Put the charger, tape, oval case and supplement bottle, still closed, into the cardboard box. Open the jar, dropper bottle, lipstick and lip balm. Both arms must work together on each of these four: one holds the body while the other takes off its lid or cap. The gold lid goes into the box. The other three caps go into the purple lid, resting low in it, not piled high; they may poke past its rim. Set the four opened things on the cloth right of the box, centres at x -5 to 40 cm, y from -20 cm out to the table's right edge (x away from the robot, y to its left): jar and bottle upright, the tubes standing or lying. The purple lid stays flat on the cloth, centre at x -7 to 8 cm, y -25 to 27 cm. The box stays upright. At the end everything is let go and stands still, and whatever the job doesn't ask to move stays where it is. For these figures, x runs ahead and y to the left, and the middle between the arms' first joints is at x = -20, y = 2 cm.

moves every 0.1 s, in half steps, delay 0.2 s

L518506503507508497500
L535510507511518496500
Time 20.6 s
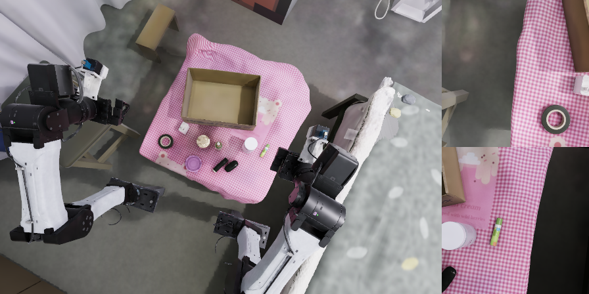C582 R552652267514587548595501469095 L421653307516588546595498470095

L572530497516536493460
L604540487520550490460
L627554475523562486467
L635556474524566482487
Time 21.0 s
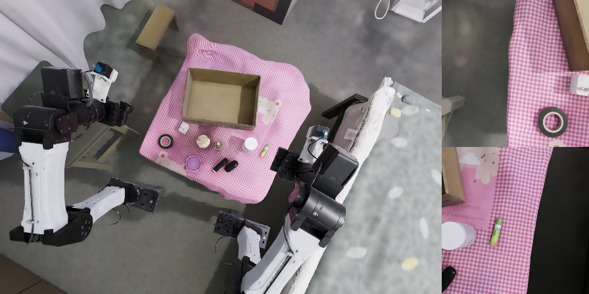C582 R552652267514587548595501469095 L427658306521587545592498461066

L637556477526566482493
L641556477526566480500
L643556476526568480500
L643554474526568478500
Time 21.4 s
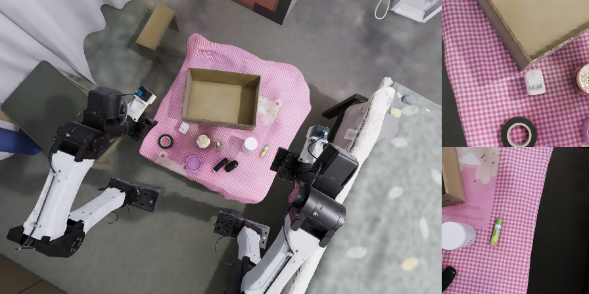C582 R552652267514587548595501469095 L446673299539584538574497433043

L644552472525568476500
L644556470522570478500
L636562469518566481500
L629564465515564483500
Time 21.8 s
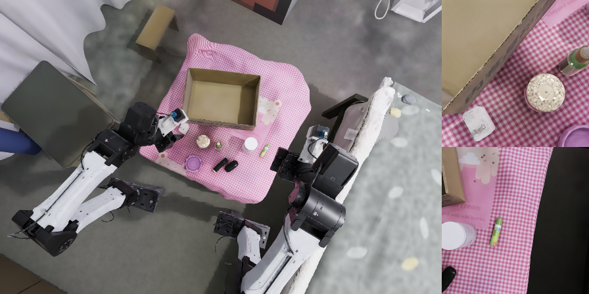C582 R552652267514587548595501469095 L467686292555579527546498411043

L598552467508548487500
L568540472504536491500
L540516483501520492500
L524502490501512492500
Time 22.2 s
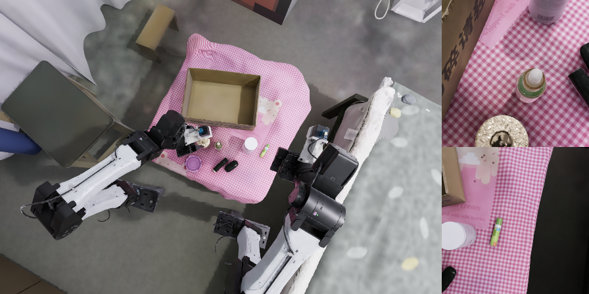C582 R552652267514587548595501469095 L483700286563577512519500402043

L514496492501508494500
L510498492499508494500
L508500489499508496500
L508502489497506495500
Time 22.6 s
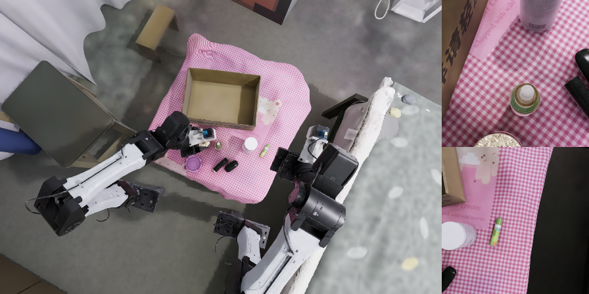C582 R552652267514587548595501469095 L486701286565576511515501401043

L506500491498504498500
L505502493
L503502496
hold
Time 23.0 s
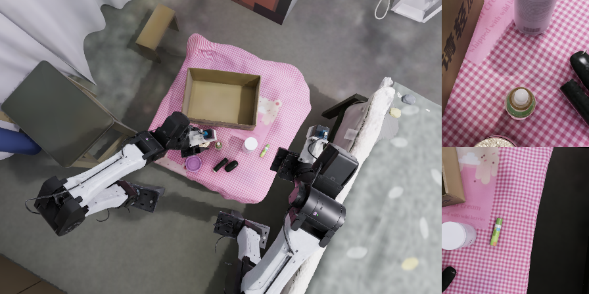C582 R552652267514587548595501469095 L487701285566574509512501401043

hold
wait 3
L511504506500498498500
L524510513503498494500
L540526516503498494500
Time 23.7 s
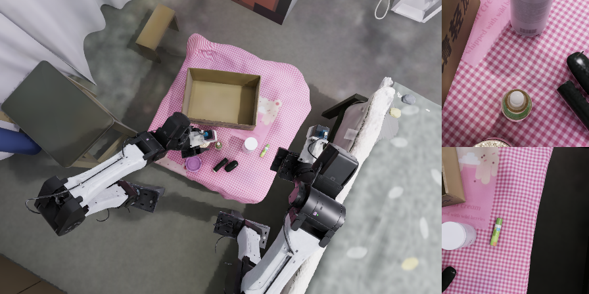C582 R552652267514587548595501469095 L487701285566574508512500401043

L550538513503498494500
L549544509502496498500
L543544510502494500500
L530530512502494500500
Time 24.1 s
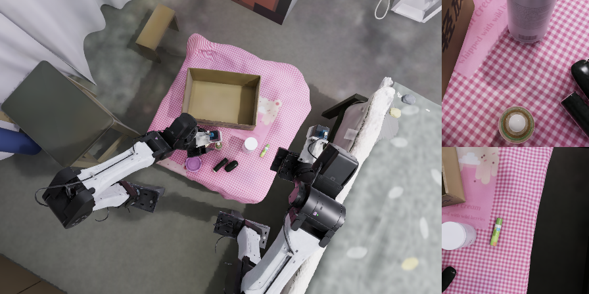C582 R552652267514587548595501469095 L492707285567574506510500400043

L520520512502494500500
L512506512502494498500
L508498512504494499500
L504494511502494500500
